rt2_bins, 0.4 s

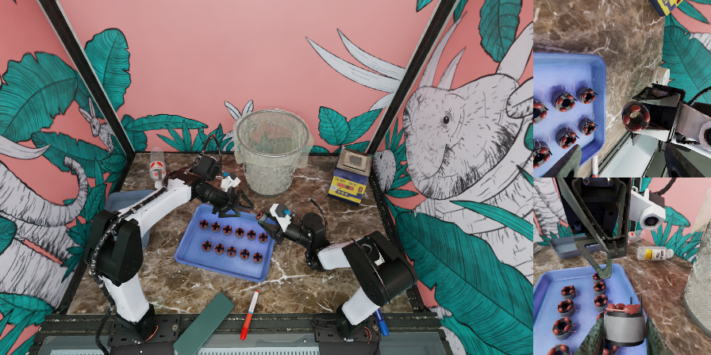R 308 -48 144, 50 86 -13, 86 -50 1, 35. L 323 21 174, -6 -78 -62, -8 -62 78, 70. Camera -125 -23 900, 63 -4 -77, -1 -100 4

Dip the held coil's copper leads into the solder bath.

0 128 138 128 124 125 135 192 128 128 128 128 128 128 58
